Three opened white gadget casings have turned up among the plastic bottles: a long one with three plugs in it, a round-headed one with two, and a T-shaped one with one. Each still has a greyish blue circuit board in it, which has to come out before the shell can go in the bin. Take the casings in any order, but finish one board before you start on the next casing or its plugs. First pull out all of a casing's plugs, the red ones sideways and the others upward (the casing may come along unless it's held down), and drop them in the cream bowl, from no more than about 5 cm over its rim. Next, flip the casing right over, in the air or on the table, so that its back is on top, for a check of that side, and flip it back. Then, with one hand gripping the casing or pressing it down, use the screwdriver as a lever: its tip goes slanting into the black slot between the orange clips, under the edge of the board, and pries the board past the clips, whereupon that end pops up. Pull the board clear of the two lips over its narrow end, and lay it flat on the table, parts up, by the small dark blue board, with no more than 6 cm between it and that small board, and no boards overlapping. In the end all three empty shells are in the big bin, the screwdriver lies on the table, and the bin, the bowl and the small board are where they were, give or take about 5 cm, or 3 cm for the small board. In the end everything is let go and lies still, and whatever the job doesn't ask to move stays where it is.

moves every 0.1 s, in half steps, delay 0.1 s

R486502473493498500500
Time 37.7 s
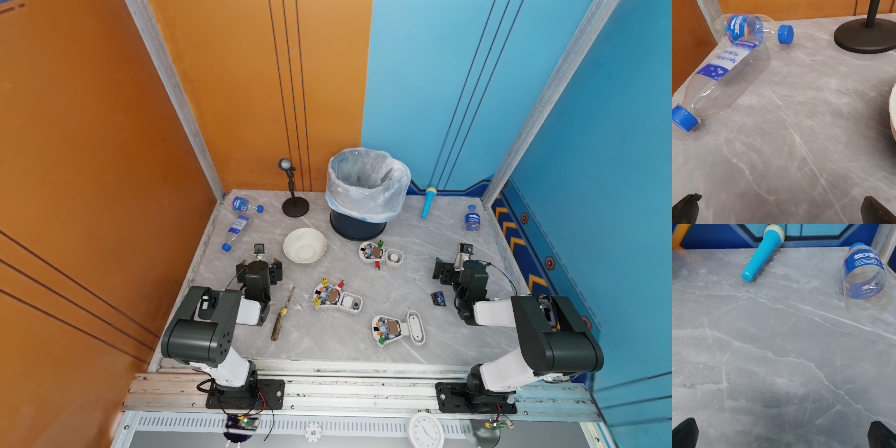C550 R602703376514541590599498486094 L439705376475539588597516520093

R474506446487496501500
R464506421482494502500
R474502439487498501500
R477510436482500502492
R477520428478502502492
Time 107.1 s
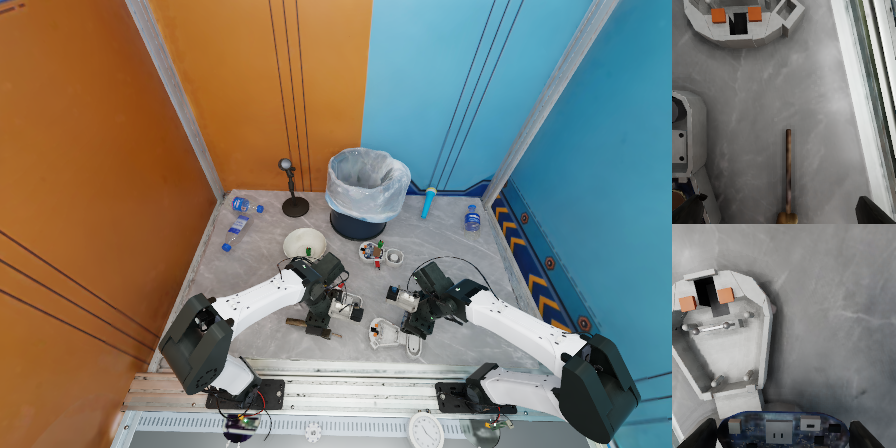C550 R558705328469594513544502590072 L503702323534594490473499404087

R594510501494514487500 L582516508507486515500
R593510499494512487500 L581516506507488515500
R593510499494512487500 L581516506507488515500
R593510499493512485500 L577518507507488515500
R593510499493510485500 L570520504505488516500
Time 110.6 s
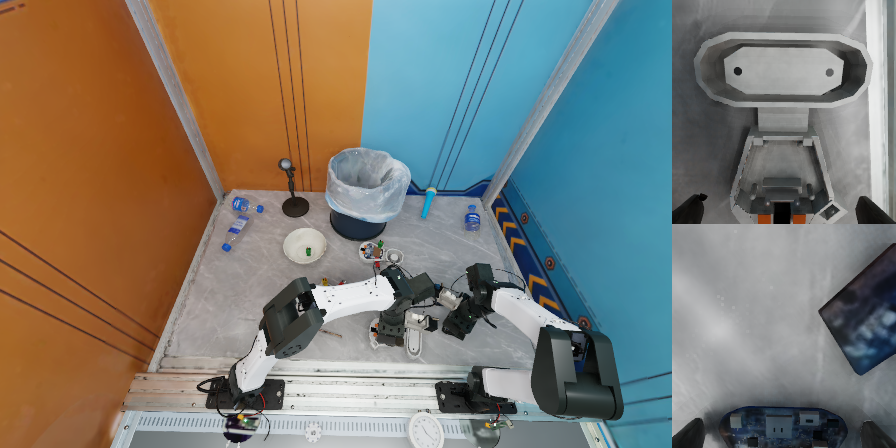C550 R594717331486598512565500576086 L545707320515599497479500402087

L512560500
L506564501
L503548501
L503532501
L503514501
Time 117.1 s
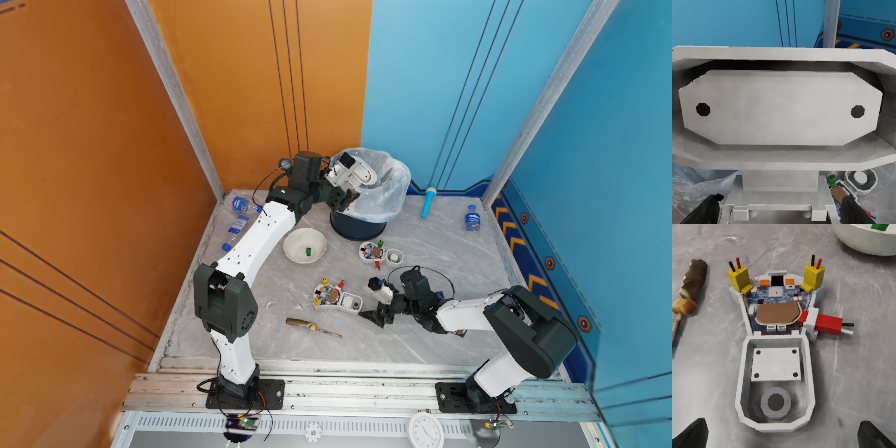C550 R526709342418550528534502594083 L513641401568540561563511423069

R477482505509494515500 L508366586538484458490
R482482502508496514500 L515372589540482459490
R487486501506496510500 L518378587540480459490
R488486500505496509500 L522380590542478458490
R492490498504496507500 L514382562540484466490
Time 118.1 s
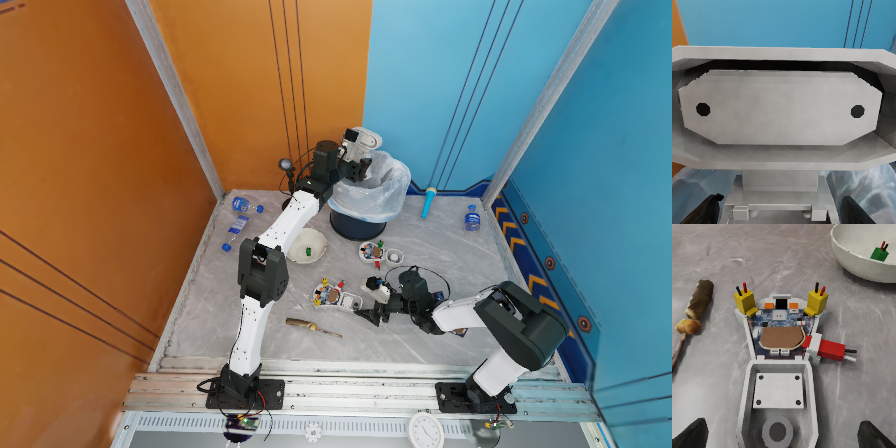C550 R522707343414543528531500595083 L523638433560513579579499439069

L497448518523490484490
R503504498 L491436508525494487490
R503504498 L491432501524496490490
R503506498 L491440496523498491490
R503506498 L492442495521498492490
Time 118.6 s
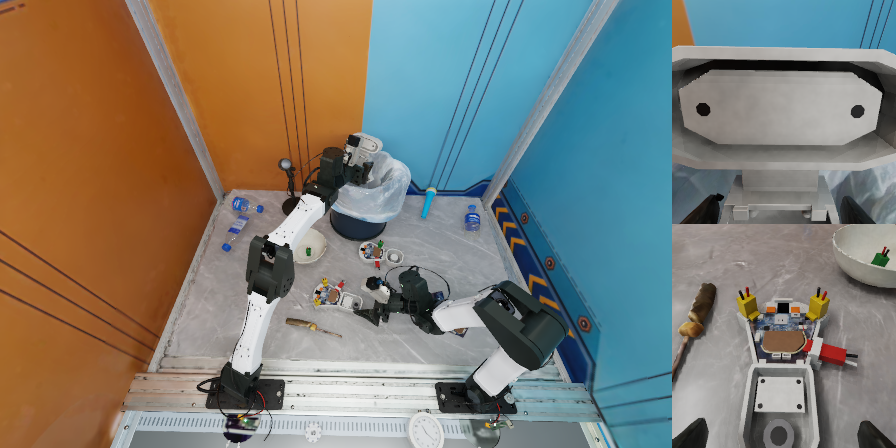C550 R522706343414542528531500595083 L525646437557515581582497443069

R503504498 L491434494523498491490
R503504498 L491420494524500490490
L491412494527500490490
L491408494527500490490
L491408494527500490490
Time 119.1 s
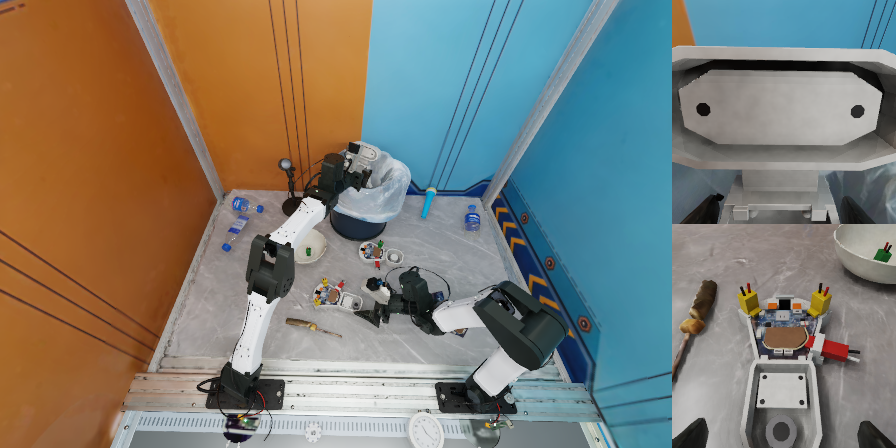C550 R522707343414543528531500595083 L525654437556520580582496443069

L491404494529500489490
L491398494529500489490
L491392494530500488490
L491392494529500489490
L491394494529500489490
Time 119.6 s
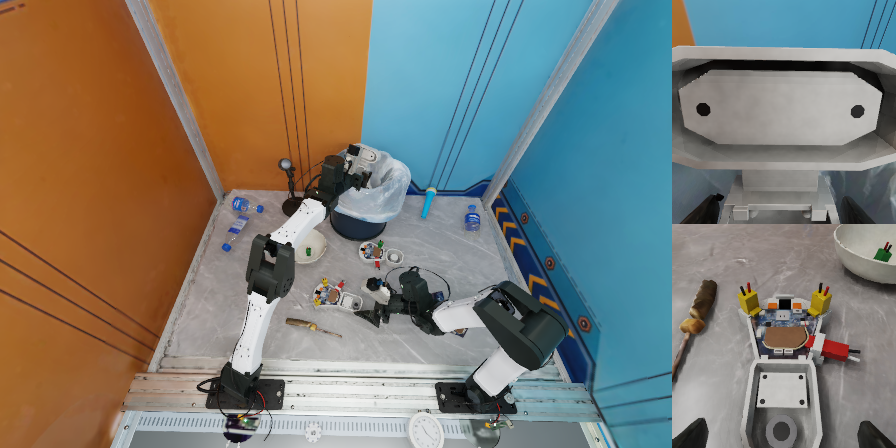C550 R522707343414543528531501595083 L525655437556521580582496443069

L491394494529500489490
L491396494529500489490
L495402491524500490490
L495412491521500492490
L498432492516500492490
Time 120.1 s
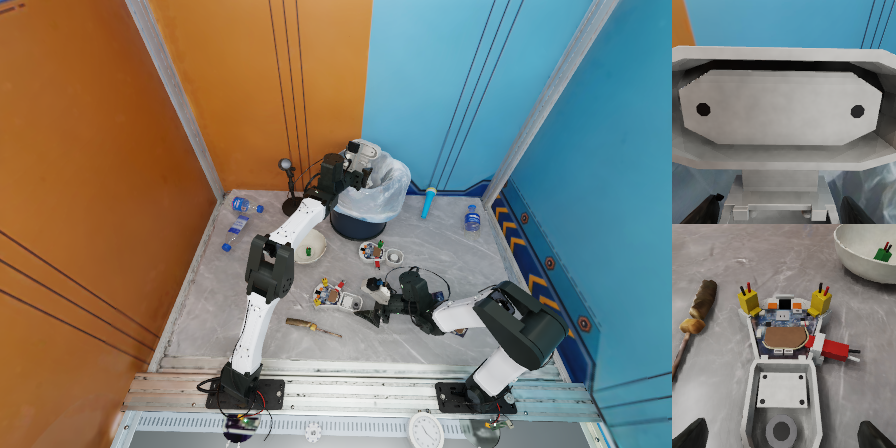C550 R522707343414543528531501595083 L525649437557514581582497443069

L498458497511500495490
L500486500
L501508502
L502516503
L502516503
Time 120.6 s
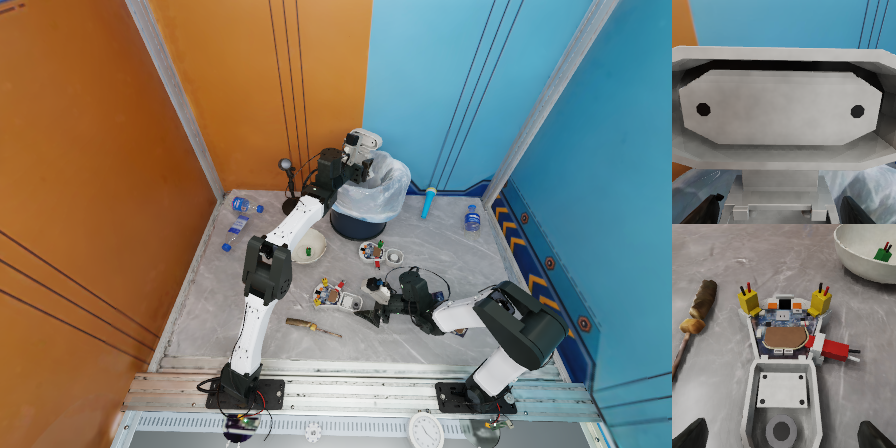C550 R522707343414543528531501595083 L524640436557506582582499443069

L502516503
L502516503
L499516503
L499516503
L501516502
L502516503
L501516502
L501514502
L501512502
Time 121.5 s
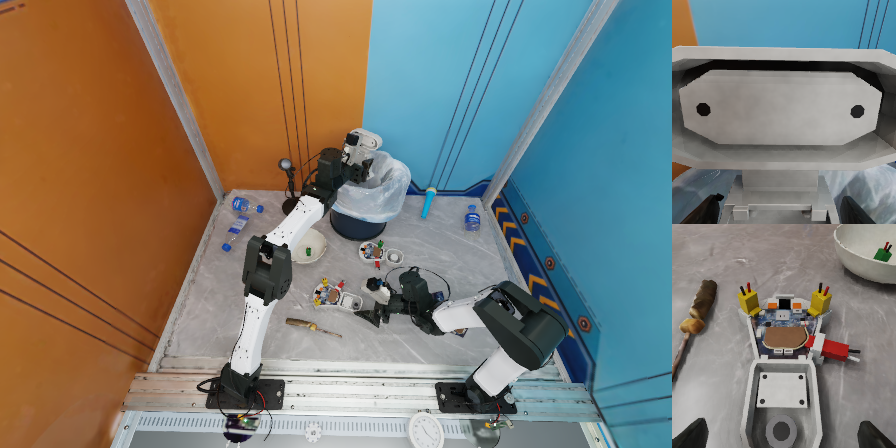C550 R522707343414543528531500595083 L524641436557506582582499443069

L501512502
L501512502
R488514503 L501510502498500501524
R477530505 L501510502498500501524
R471538506 L501510502498500501522
R470534512 L501506502
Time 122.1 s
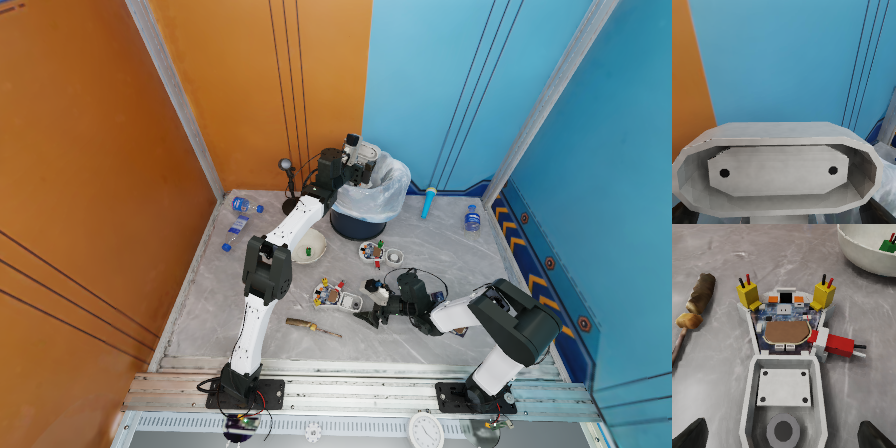C550 R521711342415545527531501595083 L524641436557507582582499443092

R472510519506502506500 L490486483496502505500
R471494525508502509500 L480466463491504508500
R471488522508502509500 L475452447488504512500
R477488519507500507500 L460438424491506512500
R481492514504500507500 L450428407493506511500
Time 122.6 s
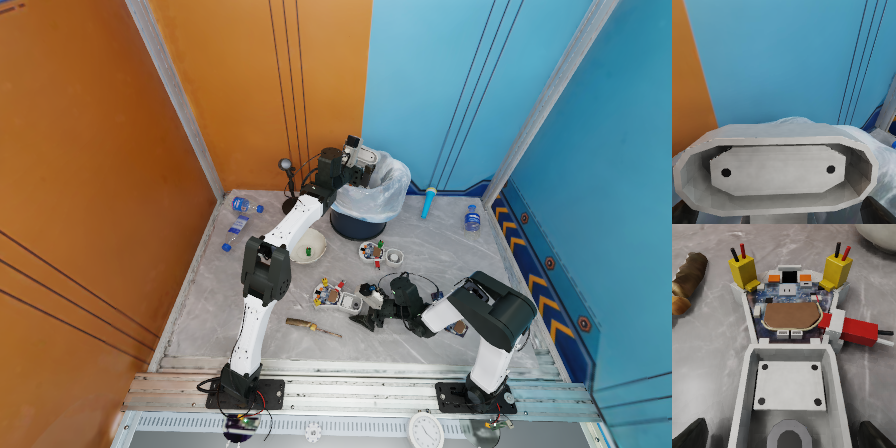C550 R519717342415546527531502595083 L523643433557515580582499442093

R482492513504500507500 L449436405495508510500
R482492513504500507500 L449452409495508510500
R484490512504500507500 L450474411491508512500
R484488512503500505500 L455502415483508515500
R484488512503500505500 L457528414478508518500
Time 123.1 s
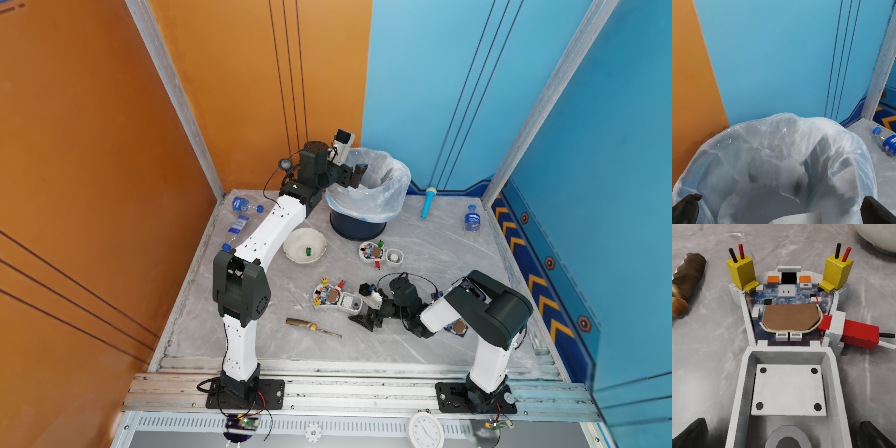C550 R518717343415545527531501595083 L514630417559519579580503439093

R486490511503500505500 L458546413476508522500
R489494509 L459554415474508523500
R495498503 L460560416474510523494
R497498502 L460566416472510524494
R497496502 L465570423473510521500
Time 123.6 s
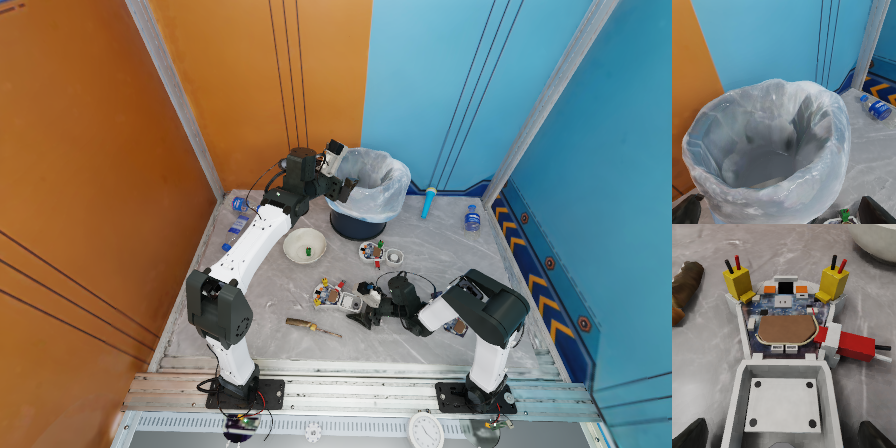C550 R517716344414544527531501595082 L507633402560531574577506436089

L467580424471510522494
L472588423471510522494
L471594422471510525500
L471596422471510525493
L471594422471512525493
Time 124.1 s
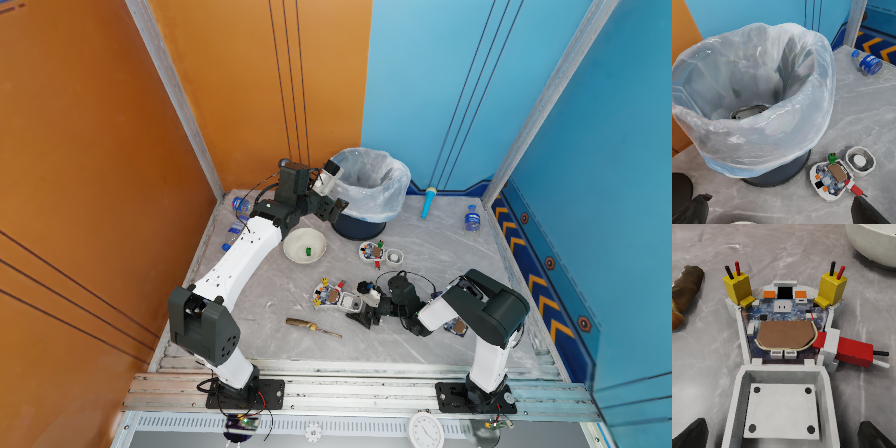C550 R516716344414543528531500595082 L502643390558546567573507432080

L472596421471512525500
L477576436475510520500
L478578434475510520493
L478582429473510521493
L473594418470510523500
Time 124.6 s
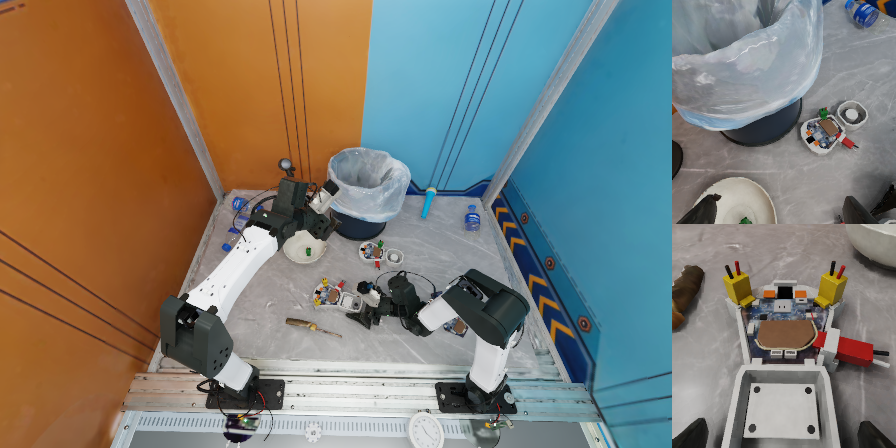C550 R516716344414543528531500595083 L499655381555559559569509428070

L478576434474508518500
L475576433475508520493
L475582429474508523493
L472594416471508525500
L475576429473506521500
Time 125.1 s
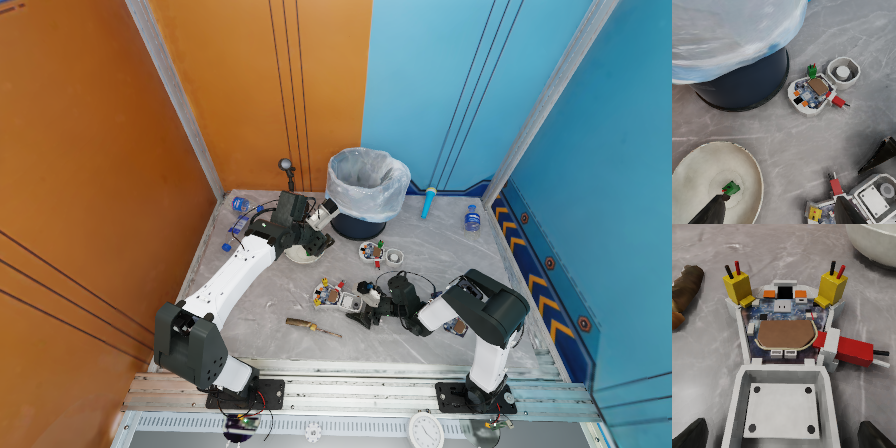C550 R516716344414543528531500595082 L495666372551569551564508424062

L475576429474508523493
L471580426474508523493
L468596414470508528500
L471578426474506523500
L471576426472506524493
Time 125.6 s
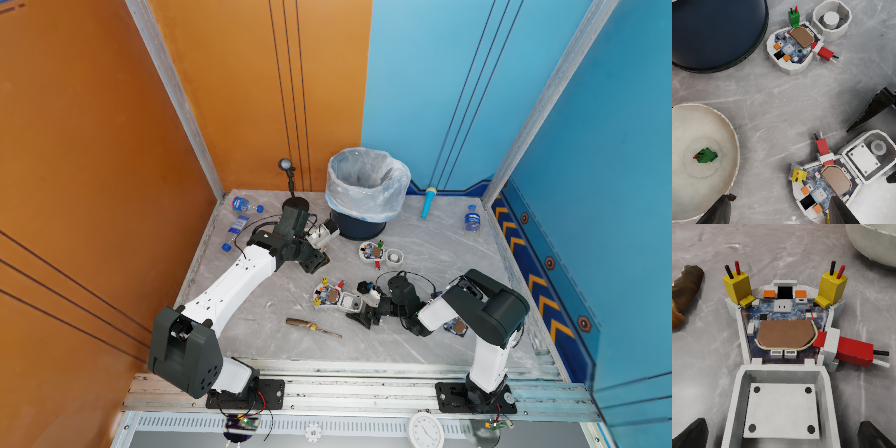C550 R516716344414543528531500595082 L493677363546579541560507420056

L467578424472508524493
L465588416470508528500
L467576424472506524500
L470568429474506523494
L469558434477506519494
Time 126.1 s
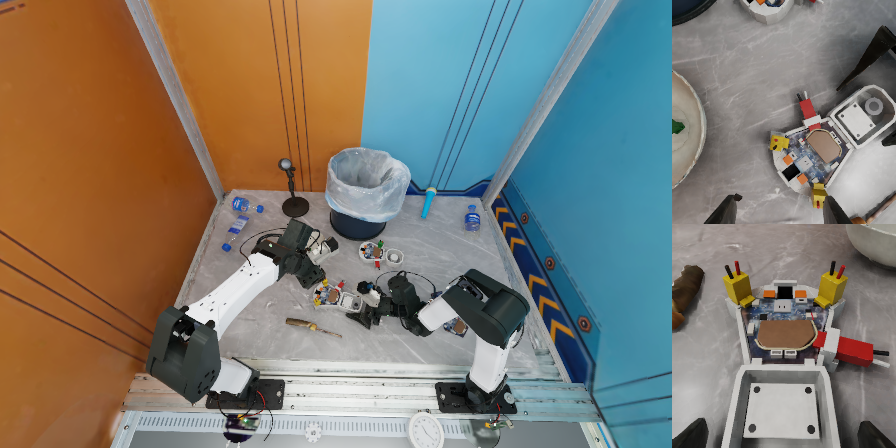C550 R516716344414543528531500595082 L490688355539586532556505417048

L469558434477504519500
L470554436478504518500
L473548441478504518500
L475542445479504515500
L475540447481502514500
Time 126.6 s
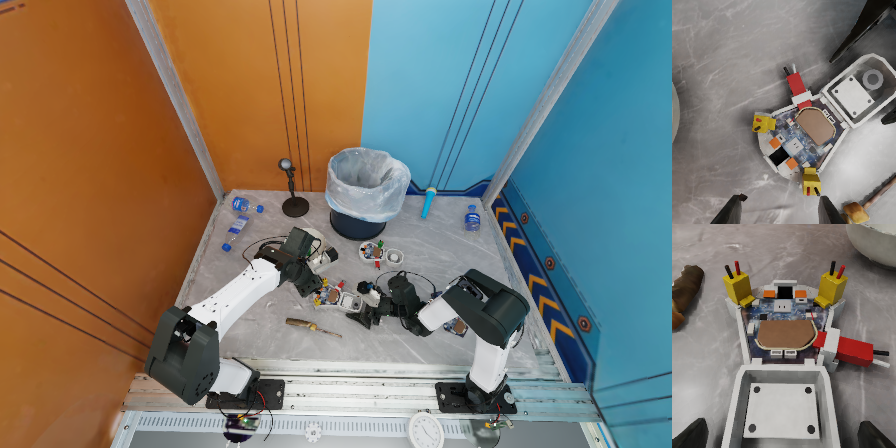C550 R516716344414543528531500595082 L488693350535590528554505416044

L474542446479502515500
L474542446479502515500
L476538449481502514500
L477536451481502514500
L478532453482502513500
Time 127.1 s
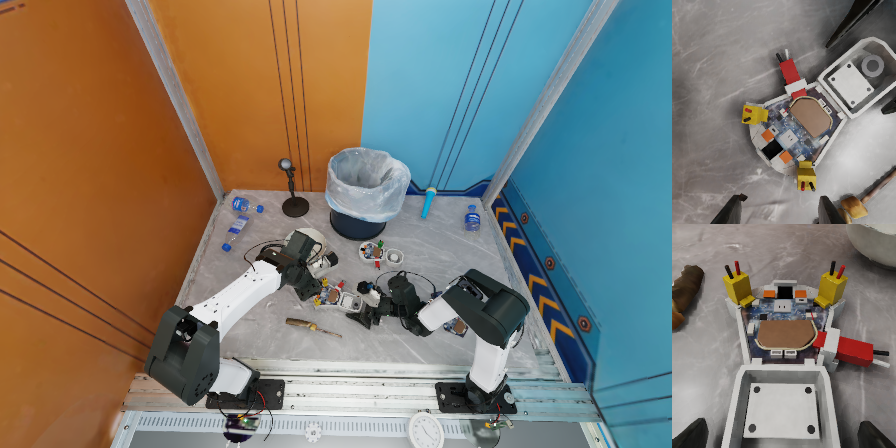C550 R516716344414543528531500595082 L488696348533591525553504415044

L478528457481502512500
L477528458483502510500
L477526458483500510500
L477526458483500510500
L480522463485500509500
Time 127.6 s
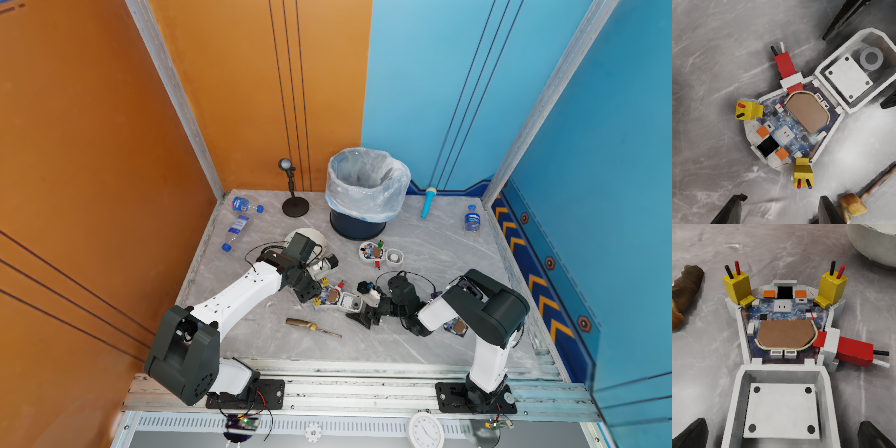C550 R516716344414543528531500595082 L487697347531592523552504415044

L486514473488500507500
L491508482491500505500
L495504489
L499502494
hold
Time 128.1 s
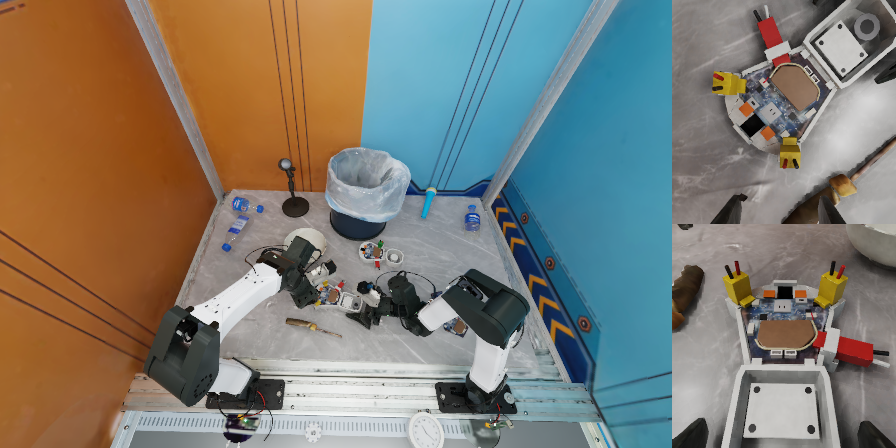C550 R516716344414543528531500595082 L485700343528594518552500415044

hold
hold
hold
R500500500500500500460
R500500500500500500460
R500500500500500500460
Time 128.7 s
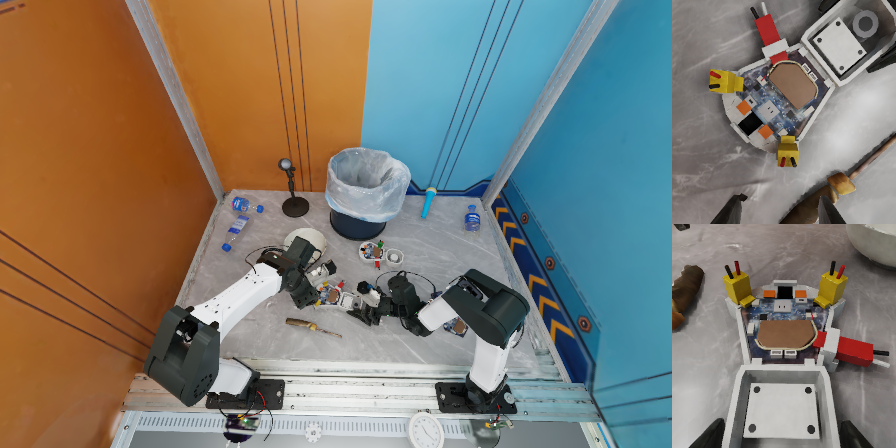C550 R516716344414543528531500595058 L485700342528595517552500415044

R500500500500500500460
R500500500500500500460
R500500500500500500460
L513512502
L524526501502502499500
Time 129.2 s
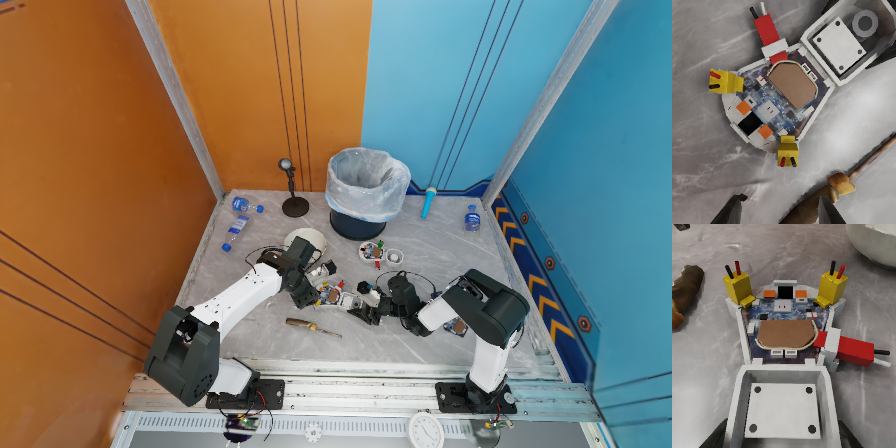C550 R516716344414543528531500595054 L485700342528595517552500415044

L525542503
L517552508
L510542513
R505510497496502498490 L507530515
R507518493494502494490 L508522514
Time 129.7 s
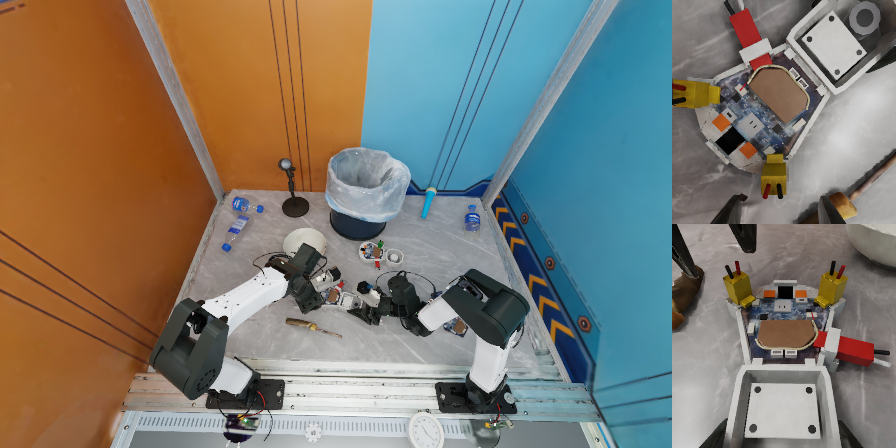C550 R516716344414543528531500595054 L488706341528595517550500413044

R511524491492502491490 L506522510
R513530490489502490490 L504524507
R516534488488502488490 L504524507
R516536488488504488490 L503520505
R516536488488502488490 L505524504
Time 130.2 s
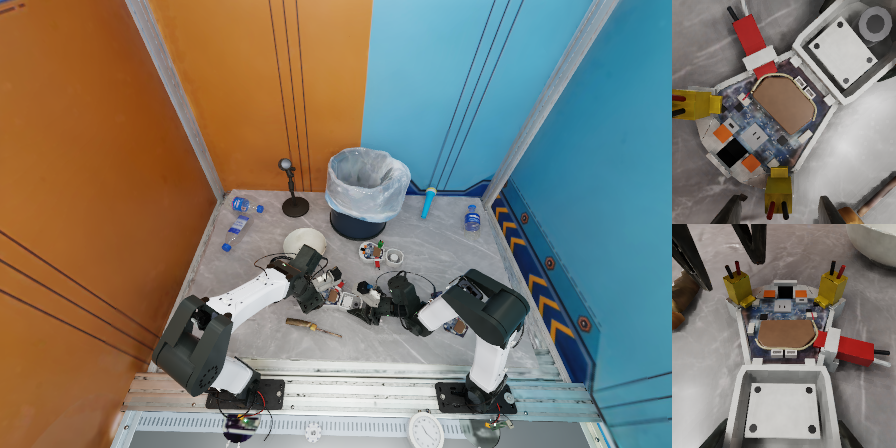C550 R516716344414543528531500595054 L489708343529594518550501414044

R516536488488502488490 L505526504
R516536488488502488490 L505524504
R516536488488504488490 L502520503
R516536488488504488490 L500514504
R516536488488502488490 L500512504
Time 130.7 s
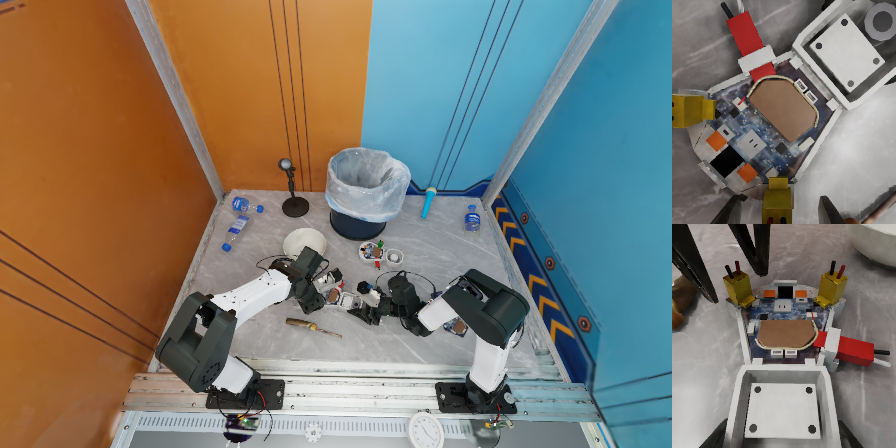C550 R516716344414543528531500595054 L489710343529594518550501414044

R515534486488502488490 L499512503
R515534486488502488490 L499512503
R515534486488502488490 L498510501
R515534486488502488490 L498506501
R515534486488502488490
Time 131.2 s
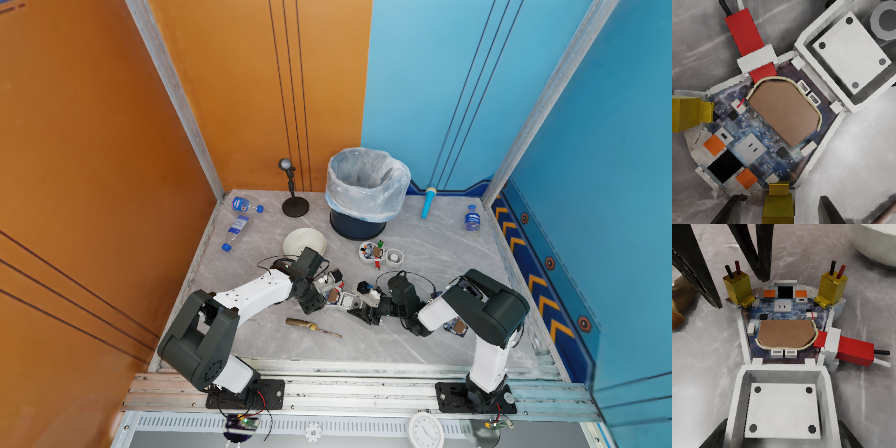C550 R516716344414543528531500595054 L489711343528594518551501414044

R515534486488502488490
R515534486488502488490
R515534486488502488490
R515534486488502488490 L500500500500500500460
R515534486488502488490 L500500500500500500460
R515534486488502488490 L500500500500500500479
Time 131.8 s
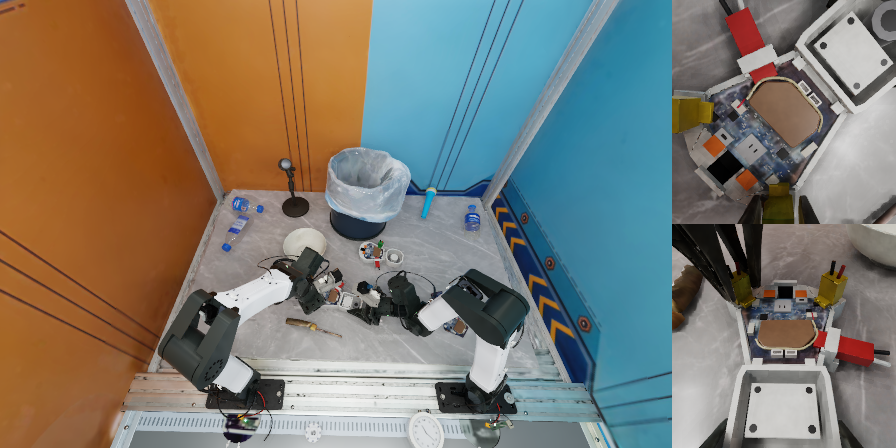C550 R516716344414543528531500595054 L489712343528594518551501414018

R515534486488502488490 L502500499498500501486
R515534486488502488490 L502500499498500501486
R515534486488502488490 L499500498500500500486
R515534486488502488490 L502492503
R515534486488502488490 L506482506502502496490
R515534486488502488490 L509472511504502495490
R515534486488502488490 L513464513507502493490
R515534486488502488490 L515460512507502493490
R515534486488502488490 L515456512507502493490
R515534486488502488490 L513452513507502493490
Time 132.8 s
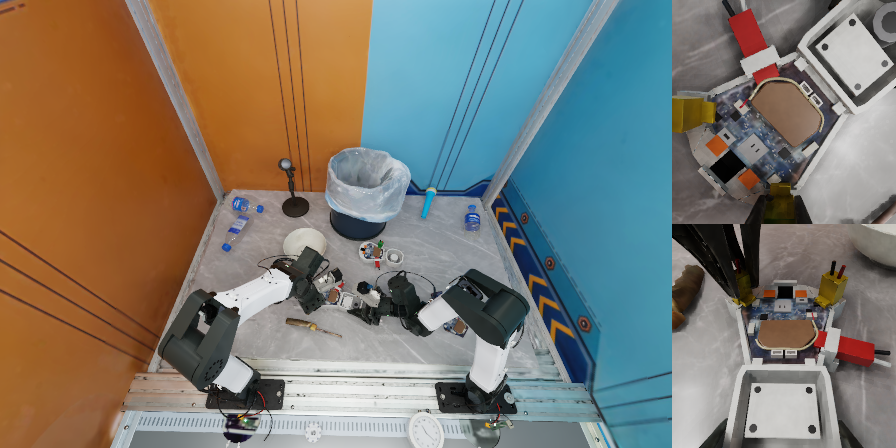C550 R516716344414543528531500595054 L489711343528594518551501414015

R515534486488502488490 L511450514507502493490
R515534486488502488490 L512442512507502493490
R515534486488502488490 L512434512509502492490
R515534486488502488490 L505418527509502492490
R516534488488502488490 L496406540507502493490
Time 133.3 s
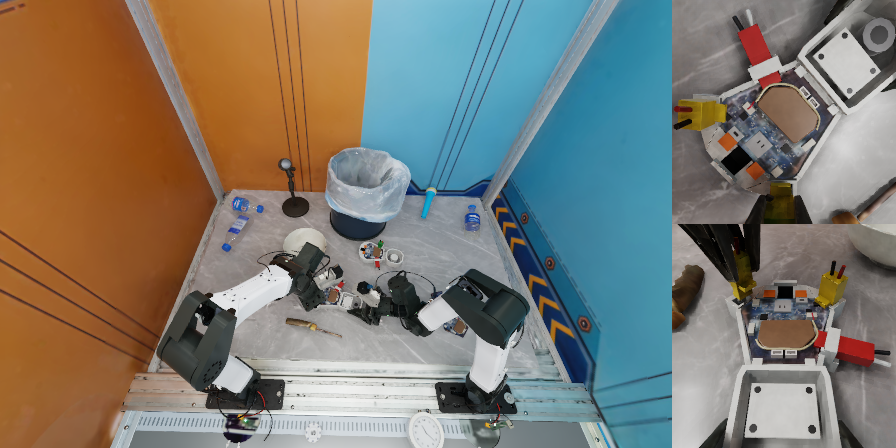C550 R516716344414543528531500595054 L490706344528594518551501414015

R515534486488502488490 L483420557506502494490
R515534486488502488490 L473444566
R515534486488502488490 L468472562497506499490
R515534486488502488490 L469482561494508499490
R516534488488502488490 L473474566498510497490
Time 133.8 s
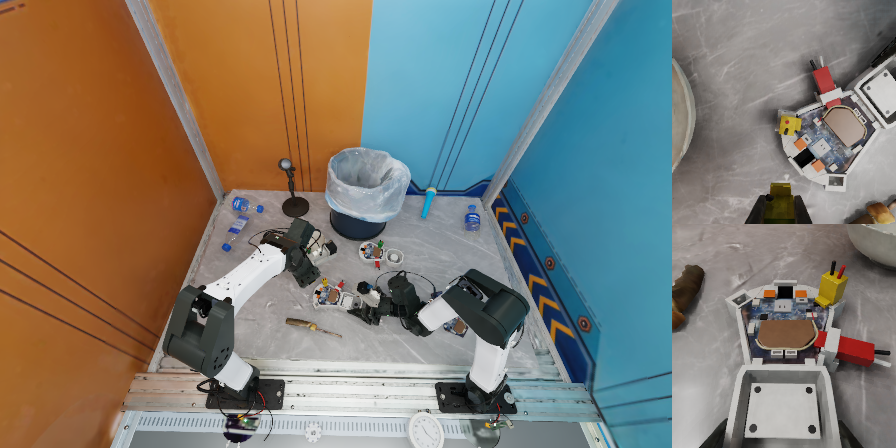C550 R516716344414543528531500595054 L485696358529593522554503416015

R515534486488502488490 L476466569501510494490
R515534486488502488490 L476470571501512494490
R515534486488502488490 L476476571500512496490
R515534486488502488490 L478482563498512497490
R515534486488502488490 L477494561496514498490
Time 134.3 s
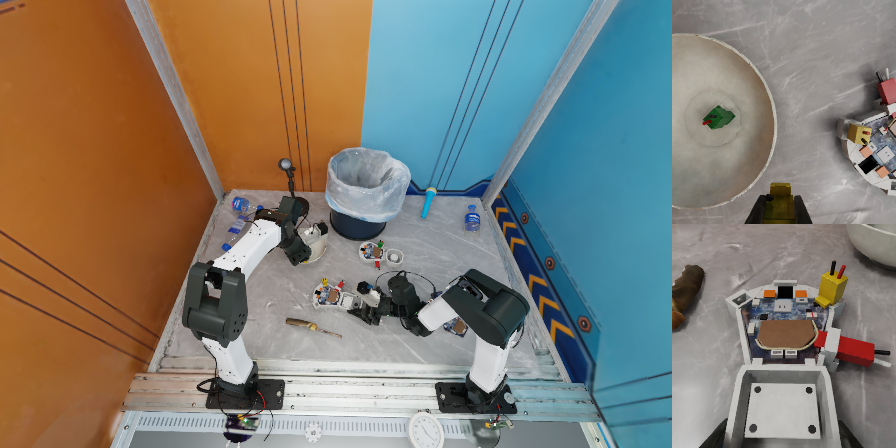C550 R516716344414543528531500595054 L478693375529593522554503416015

R515534486488502488490 L480500552496516498490
R515534486488502488490 L483504548496516498490
R516534488488502488490 L490500525498514497490
R515534486488502488490 L493498519498514497490
R515534486488502488490 L496496517498512497490
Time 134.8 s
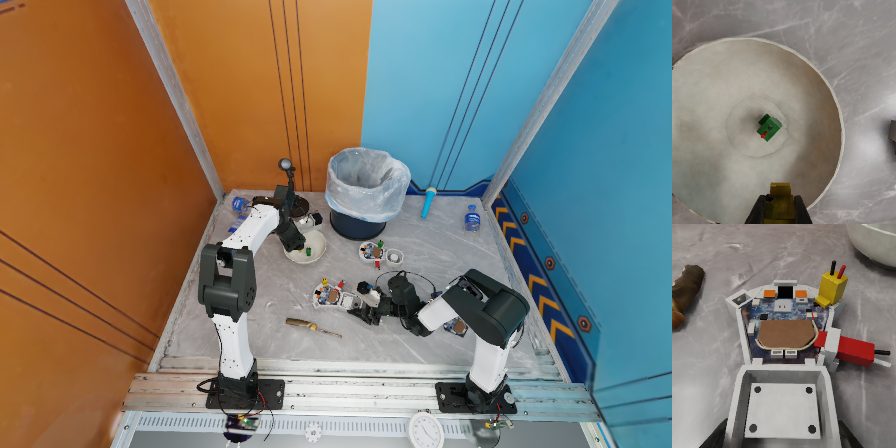C550 R516716344414543528531500595054 L473697386528594518549502413015

R515534486488502488490 L496496524500512496490
R515534486488502488490 L494500520500510496490
R515534486488502488490 L495498515497510495490
R515534486488502488490 L498494513499508494490
R516534488488502488490 L501492513499508494490
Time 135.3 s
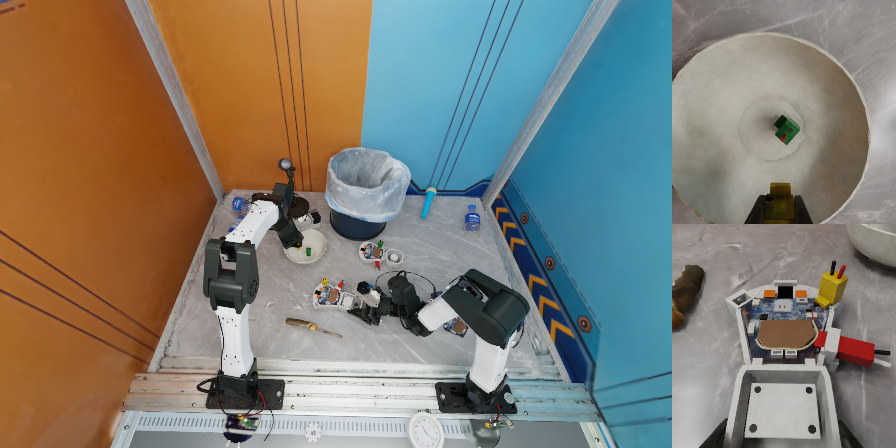C550 R516716344414543528531500595054 L471699390527595516546502411015

R516534488488502488490 L499494510499508494490
R515534486488502488490 L498494513500508496490
R515534486488502488490 L500492507500506496490
R515534486488502488490 L501490502499504494490
R515534486488502488490 L503488498499504494490
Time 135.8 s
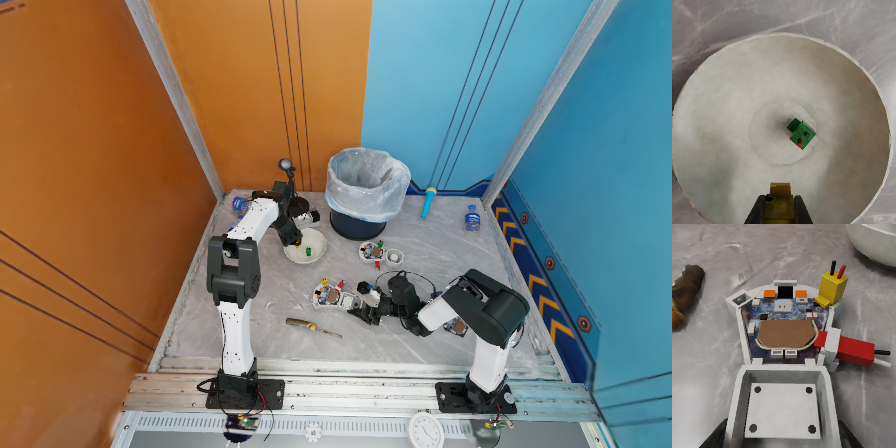C550 R516716344414543528531500595054 L470700392528595515544501410015

R515534486488502488490 L504486500499504494490
R516534488488502488490 L504486500500504496490
R515534486488502488490 L506486501501504494490
R515534486488502488490 L503490498
R515534486488502488490 L502494499
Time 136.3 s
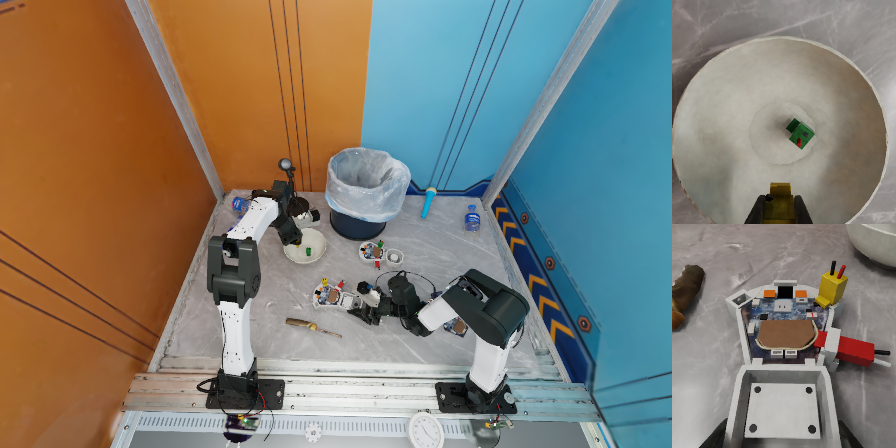C550 R516716344414543528531500595054 L470700393529595514543501410015

R515534486488502488490 L502494499
R515534486488502488490 L502494499
R516534488488502488490 L501496502
R515534486488502488490 L501496502
R515534486488502488490 L501496502
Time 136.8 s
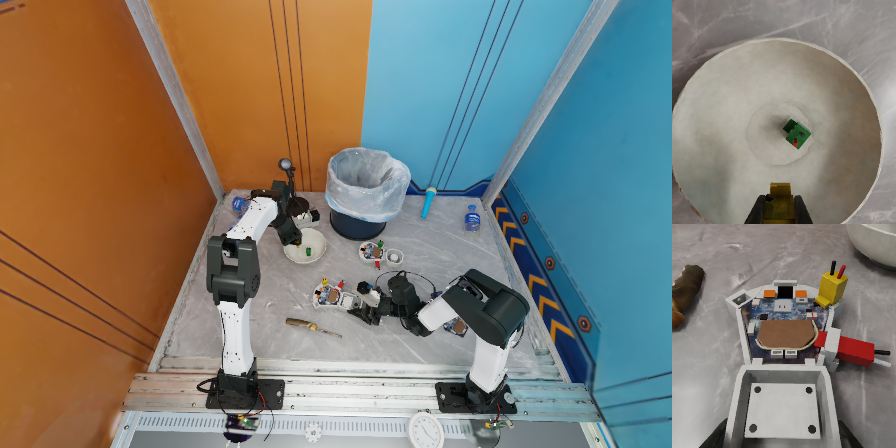C550 R516716344414543528531500595054 L471699392530594514542500409015

R515534486488502488490 L501496502
R515534486487502490490 L501496502
R515534486487502490490 L501496502
R515534486488502488490
R515534486488502488490
R515534486488502488490
R515534486488502488490
R515534486488502488490
R515534486488502488490 L500498500500498500523
R515534486488502488490 L500498500500500500523
R515534486488502488490 L500498500500500500519
R515534486488502488490
R515534486488502488490
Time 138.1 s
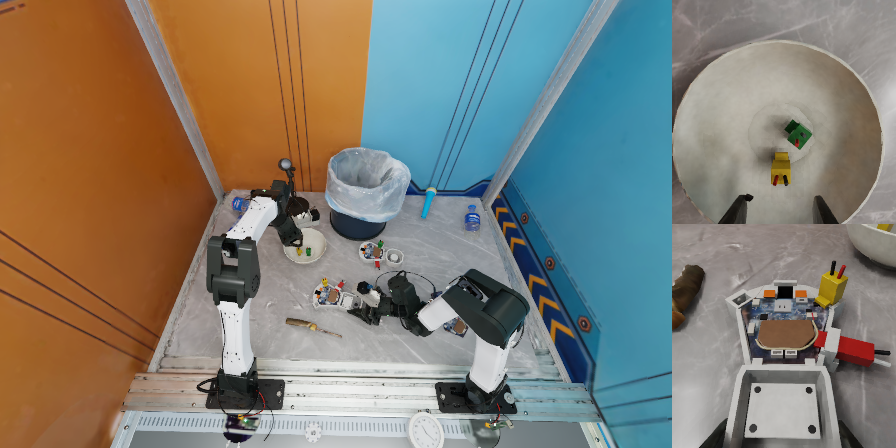C550 R516716344414543528531500595054 L471699393530594514542500409038

R515534486488502488490
R515534486487502490490 L514488477499500498500
R515534486488502488490 L531476455499500494500
R515534486488502488490 L543482432
R515534486488502488490 L557488421
R515534486488502488490 L558498427
R515534486488502488490 L555508433
